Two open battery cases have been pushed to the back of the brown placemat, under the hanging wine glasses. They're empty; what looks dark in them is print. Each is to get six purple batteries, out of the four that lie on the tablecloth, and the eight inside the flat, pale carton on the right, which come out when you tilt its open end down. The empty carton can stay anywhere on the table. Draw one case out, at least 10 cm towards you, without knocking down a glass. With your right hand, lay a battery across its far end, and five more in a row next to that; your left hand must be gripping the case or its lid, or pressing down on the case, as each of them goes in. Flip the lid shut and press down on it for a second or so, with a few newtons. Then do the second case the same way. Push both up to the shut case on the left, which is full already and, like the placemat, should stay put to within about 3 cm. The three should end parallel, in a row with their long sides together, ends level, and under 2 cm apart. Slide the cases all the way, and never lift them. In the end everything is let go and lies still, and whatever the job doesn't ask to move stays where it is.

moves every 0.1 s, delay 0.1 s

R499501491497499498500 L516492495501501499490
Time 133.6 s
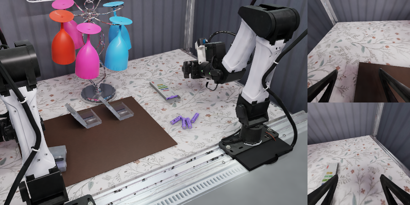C532 R538632529471533590596506528092 L386646451444547568579507561092

R499502482493497496500 L533485491502501497490
R502512470485496492500 L545483481500499495484
R504525460478495488500 L545484475498495493489
R504530457476495486495 L541490470495493493484
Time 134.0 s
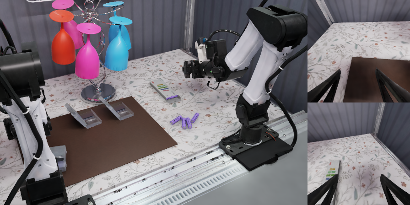C532 R538632523470541586595505530092 L400640448448547572582503557072

R504528458477495486495 L540496467493493493490
R505517461481495487495 L539494473496493495485
R505507465484496489500 L537489479500493496490
R505503465485496489500 L537491486504493495492
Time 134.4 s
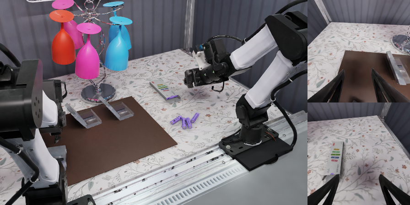C532 R538638511470561574593501537086 L416633443452549573583498556053

R505503464484496489500 L536492492506493495500
R506504461483496488495 L536500497506493494500
R507503459482497487495 L537505501506494494500
R507503455481496487495 L539509505503497495500
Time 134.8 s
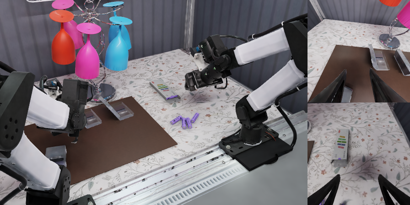C532 R537638500472573562590498544081 L432635442457549576584490554051

R508502453480497487500 L543509510502501496500
R511502449479497485495 L527501509503499497500
R512501446478497484500 L511495507504497498500
R512499441476497483494 L498490505505495499500
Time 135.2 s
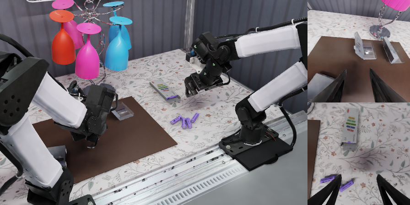C532 R536638485476586545585497552075 L444640443463552577586488549051

R513499439475497482495 L496490505505495500500
R504499439476494484493 L496490505504496501500
R495498441477492487495 L497491504503496501500
R497498459483495491500 L497493504502497501500
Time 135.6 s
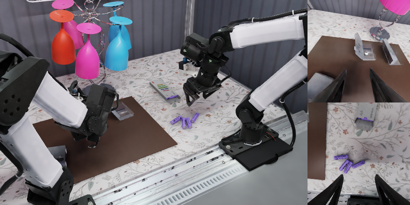C532 R533637468484596522578498562067 L443638444461550577585486551051

R503497477490500494500 L498496502
R509497490494503496500 L498500499
R508497494497502497500 L499502499
R506496496498502497500 L500502499
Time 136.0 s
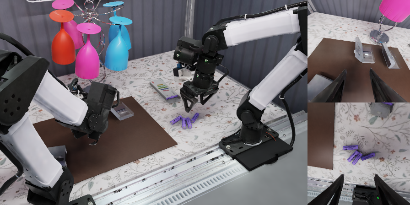C532 R532638463487598515577500564067 L443636445459548578584485553051

R505496496498501498500 L500502499
R505497498
R504499498
R502499499
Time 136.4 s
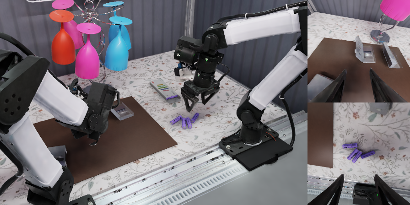C532 R534637462489598514578500563067 L443637444459549577584486553051

R501499500
hold
hold
hold
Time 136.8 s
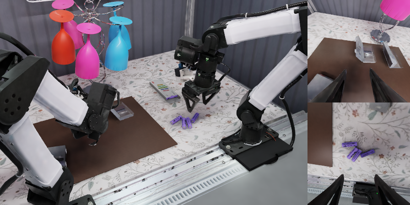C532 R534637461489599513578500563067 L443637444459549577584487553051

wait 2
R497504502500489500500 L498502507504499496500
R495509503500478500500 L495504513507498492500
R489512503501462501500 L496502523512499487500
R484516502502450502500 L500499529516501483500
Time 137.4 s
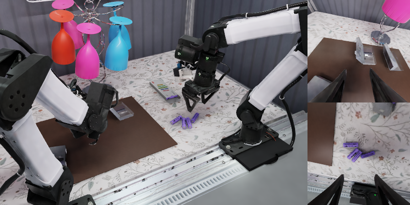C532 R533637463486598512568500573067 L441638448458548578581481555051

R487519501502448502500 L502501527515502485500
R489520500502451501500 L501504523511502488500
R491520500502454501500 L498509519506502493495
R492520500501456500500 L494512518502501497495
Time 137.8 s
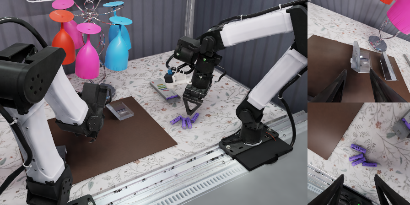C532 R529641464481598507529499596067 L439640455462545581578468554049

R496521500500463499500 L497507514
R500521500498469497500 L501499511503502499500
R501517497498479498500 L504493507504503499500
R502512496498487498500 L503494506503503499500
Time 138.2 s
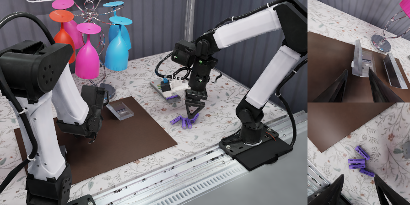C532 R529645466482598501499499600067 L438643457462546580577467555046

R501508495498492500500 L503496505502503499500
R503508494498496499500 L503496504502503499500
R503508494498497499500 L502496503502502500495
R503508494497498499500 L501497502501501500495
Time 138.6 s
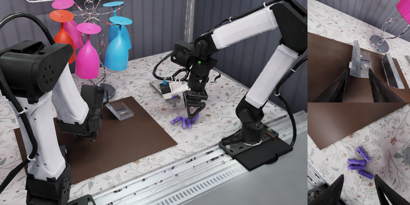C532 R528645466481598501494498600067 L439643458464545581577466554044

R503507495498498499500 L500498501501500500492
R502505496 L500499500500500500492
R501502498 L499500500500500500492
L499500500500500500492
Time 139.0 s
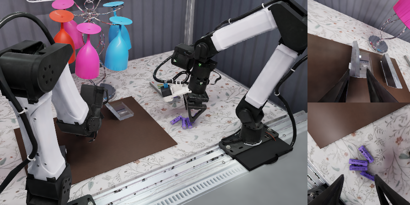C532 R529647464482598499492500600067 L439642458464545582578466553033

L499500500500500500492
L500500500500500500492
L501500500500500500492
L500500500500500500492
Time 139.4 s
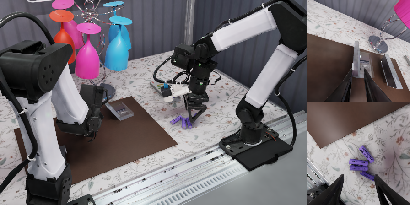C532 R529647464482598499492500600067 L439642458464545582578466553021

L500500500500500500492
L500500500500500500492
L500500500500500500493
L500500500500500500495
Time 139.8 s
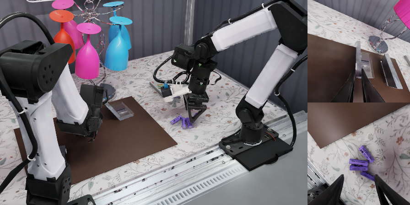C532 R529647464482598499492500600067 L439642458464545582578466553010

L500500500500500500495
L500500500500500500495
L500500499500500500495
L501497500500500501506
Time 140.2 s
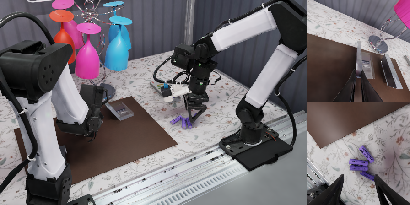C532 R529647464482598499492500600067 L439642458464545582578466553009

L502494500499500502500
L501494499497499503500
L499495498496499504500
L505498486496499504500
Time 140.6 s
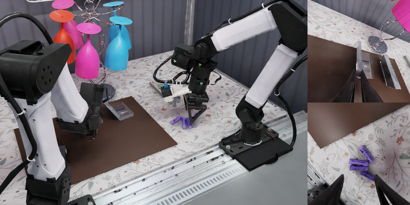C532 R529647464482598499492500600067 L439640459464545582578467553009

L512501473496499504500
L513502462497496504500
L507506454497492504500
L502511453496491503500
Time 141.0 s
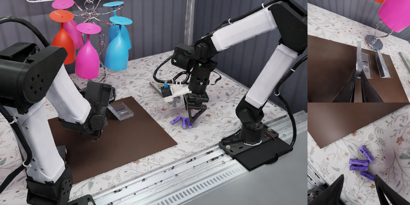C532 R529647464482598499492500600067 L445638452465544583580468551009

L501512455495491503500
L501512459496493503500
L500511462496493504500
L497511465496494505500
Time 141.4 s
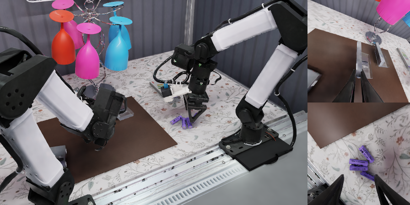C532 R529647464482598499492500600067 L451638443464545582579468552009

L496510467496494505500
L500507472498496504500
L505505475499499503500
L509504479500502503500
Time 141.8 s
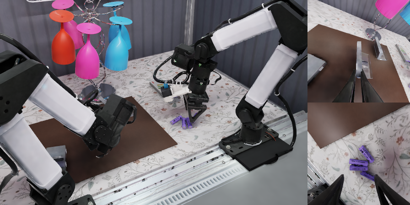C532 R529647464482598499492500600067 L455639436466546582580468551009

L510503482500504503500
L508504488500506504500
L506505492499507504500
L509503499501510503500
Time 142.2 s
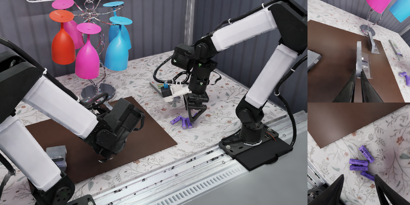C532 R529647464482598498492500600067 L461638434473545585583466544009

L516501504502514502500
L519501506501516501500
L519501506501516501500
L513507504499514503500
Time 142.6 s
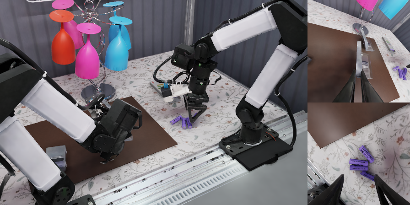C532 R529647464482598498492500600067 L467637436486543589588464531009

L505512501497510504500
L500513499496507504500
L498511497497504504500
L498510496497502503500
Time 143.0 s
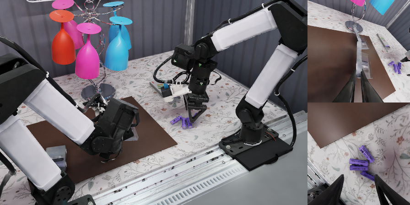C532 R529647464482598498492500600067 L469638438493543590590465524009

L497510495498501503500
L496510495497501503514
L495510495497501503510
L496508496498500503505
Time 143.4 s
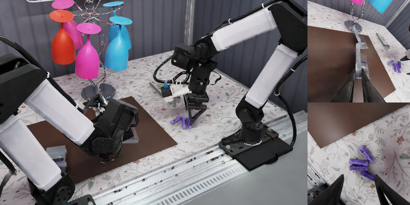C532 R529647464482598498492500600067 L469639437493544590591466523021

L497506497
L498504498
L498501499
hold
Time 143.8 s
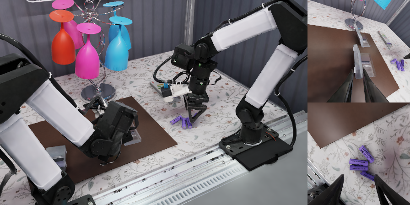C532 R529647464482598498492500600067 L468640437493545589592468524019

hold
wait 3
R500506500500502500500
R500511499500503500500
R498515500
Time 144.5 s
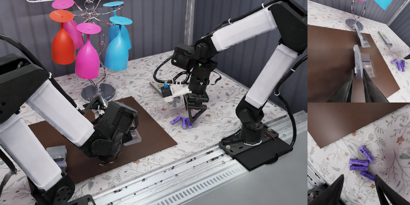C532 R529647464482598499493500600067 L468640437492544589592468524019

R498518501500502501500
R499517500500501500500
R501516498500501499500
R502512498
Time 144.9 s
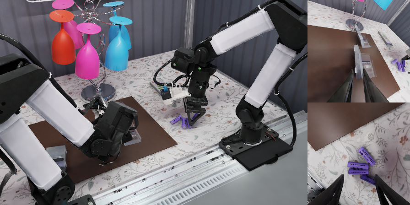C532 R529651464481598499495500600067 L468640437492544589592468524019

R502509498
R502507499
R502507499
R502507498
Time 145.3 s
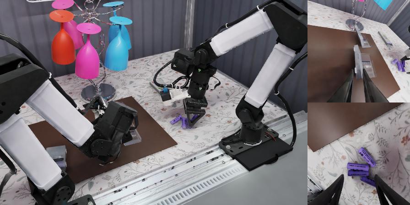C532 R528651464481598499495500600067 L468640437492544589592468524019

R502507498
R502506498
R502504499
hold
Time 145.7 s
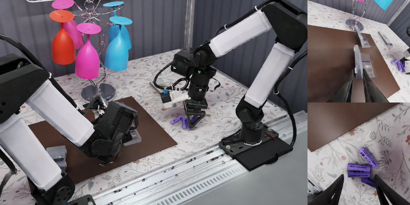C532 R529653464482598499495500600067 L468640437492544589592468524019

hold
hold
hold
R500500500499500500495 L503503500500498497500
R500499500499500500495 L506505500501495495500
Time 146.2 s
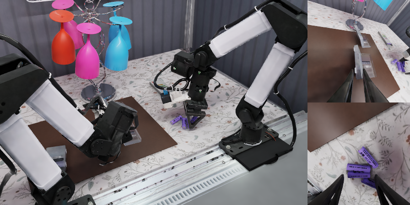C532 R529653464482598499495500600064 L468640437492544589591467525019

R500499500499500500492 L509506501502492493500
R500499500500500500492 L512505503503490491500
R500498500500500500492 L510497506505492491500
R500498500500500500492 L507493507505494492500
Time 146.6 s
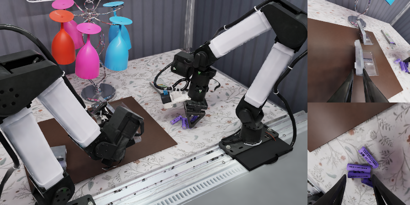C532 R529653464483598499495500600053 L470644436488546588589465530019

R500494500500500500492 L504492506504496494495
R500489500500500500492 L505494505503497496495
R500480500500500500495 L505494505502498497492
R498472501500500501495 L505495505502499498493
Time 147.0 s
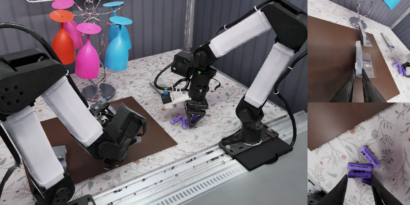C532 R530652463484599498495501600050 L470643436487544589586461532012

R479472499499514503506 L505496503501500498495
R464477495497529503500 L502500501500500500495
R451482494494550504500 L502498501500500500495
R446485497492568505500 L501497501500500500495
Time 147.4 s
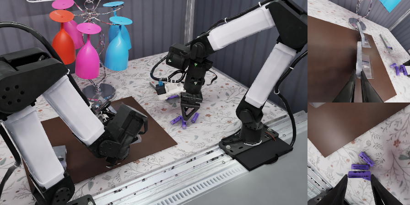C532 R521645462482598499513503599050 L471642437487543589586459532009

R444486501493570506500 L500498500500500500506
R442486502495567507500
R442488502496561507500
R442490501497557507500
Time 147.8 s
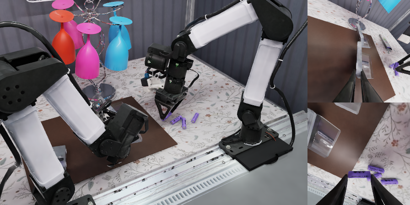C532 R505643460482598503567510573050 L471642437487543589585459532009

R442492499498548507500
R442493498499540507500
R447496497500527506500
R452499498501518505500
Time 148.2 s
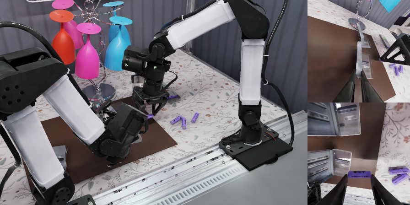C532 R488643457482598507590513542050 L471642437487543589585459532009

R469499501502511504500
R481497503502507504500
R490494505503504504500
R491493505503502504500
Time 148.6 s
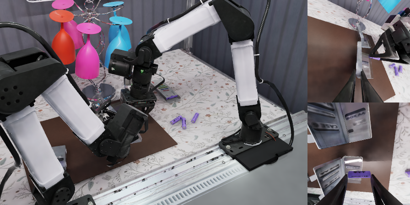C532 R482644456482598507593514535050 L471642437487543589585459532009

R491493505503502504500
R491493505503501504500
R491493504503501504500
R492494503502500503500
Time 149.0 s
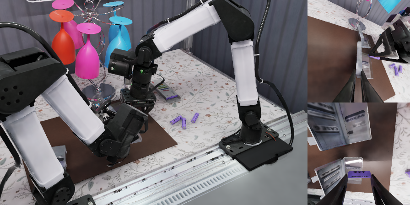C532 R481644457481598509593515534050 L471642437487543589585459532009

R495496502
R498498500
R500499500
hold
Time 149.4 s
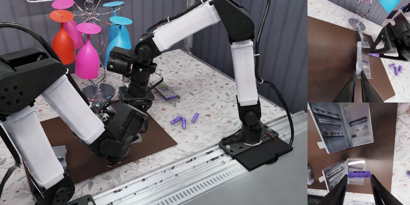C532 R480643458479597510593516534050 L471642437487543589585459532009

hold
R496503499
R491506499
R485512499500499500500
R483519500500499500500
R489522500
R494521500
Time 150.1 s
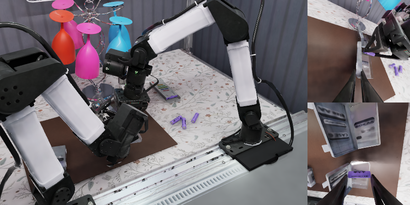C532 R476646458479597510592517534050 L471642437487543589585459532009

R498516500
R503515499
R506515500500500497500
R508515502500500496500
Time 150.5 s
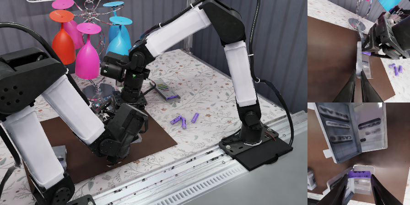C532 R474647458476596511592519535050 L471642437487543589585459532009

R507512505500500496500
R507511508500500496500
R507510507499499496500
R507510505499499497500
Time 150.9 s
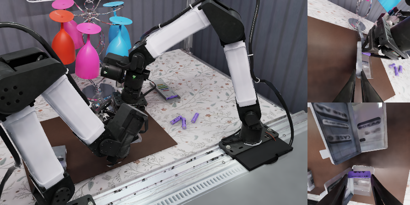C532 R474648458476597511592519535050 L471642437487543589585459532009

R507509504499500497500
R507509503499500497500
R507509502499500497514
R507509502499499497510
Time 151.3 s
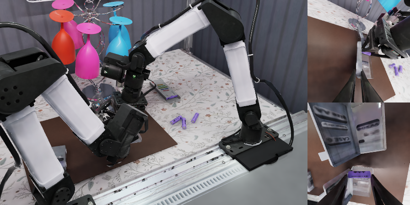C532 R474648459476597511592518535055 L471642437487543589585459532009

R507509501499500497505
R506508500
R504507499
R502504499
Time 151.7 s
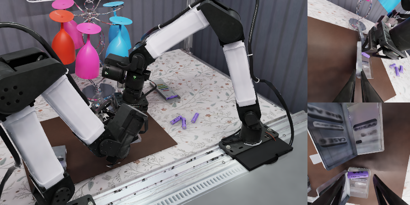C532 R475650460479597511592516535060 L471642437486543589586460533009

hold
R503499499
R505497499
R508493500
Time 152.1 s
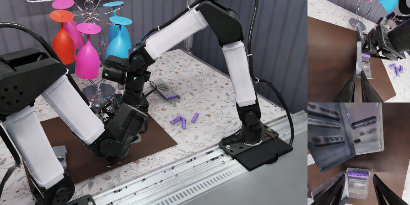C532 R476651459480597510592515535060 L471642437486543589586460533009

R509487500
R521475496
R534465493500500501500
R551467500502489499505
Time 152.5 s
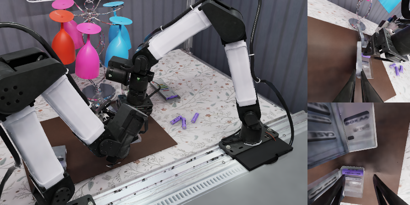C532 R482649459481598510593515535060 L471642437487543589586460532009

R561475509503479498505
R570488515505465494508
R570493516507453493505
R567496514507450493500
